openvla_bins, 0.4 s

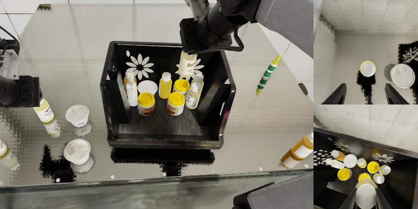R 84 -140 531, -22 6 97, 96 -18 23, 26. L -327 -21 551, -12 7 99, 99 -5 12, 61. Camera 556, 5 -64 -76

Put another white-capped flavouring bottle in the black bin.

106 140 146 127 122 120 0 125 129 134 128 129 129 166
